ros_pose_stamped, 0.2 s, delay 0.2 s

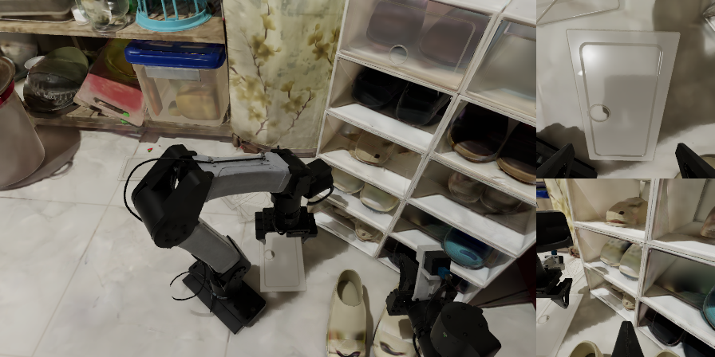R 208 26 207, 70 70 -15, 71 -70 0, 0. L 164 274 66, -1 1 -100, 71 -70 -1, 92. Camera -196 5 786, 50 45 -74, 67 -74 0
right_pose: {position: {x: 0.2084, y: 0.0259, z: 0.2072}, orientation: {x: -0.700, y: -0.291, z: -0.602, w: 0.252}}
right_gripper: {position: 0.0000}
left_pose: {position: {x: 0.1643, y: 0.2738, z: 0.0664}, orientation: {x: -0.923, y: -0.385, z: 0.002, w: 0.006}}
left_gripper: {position: 0.0925}

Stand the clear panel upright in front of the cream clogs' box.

right_pose: {position: {x: 0.2084, y: 0.0258, z: 0.2072}, orientation: {x: -0.699, y: -0.291, z: -0.603, w: 0.251}}
left_pose: {position: {x: 0.1771, y: 0.2641, z: 0.0411}, orientation: {x: -0.926, y: -0.377, z: -0.015, w: -0.012}}
left_gripper: {position: 0.0937}
